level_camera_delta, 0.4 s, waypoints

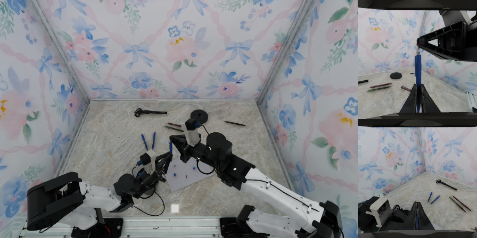R -14 563 364, -82 16 55, 57 21 79, 4. L -30 650 341, 68 -23 70, 67 -19 -72, 9. Camera 888, 1 78 63, 100 -1 0

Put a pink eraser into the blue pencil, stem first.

R500511500499500499497 L500500500500500500491
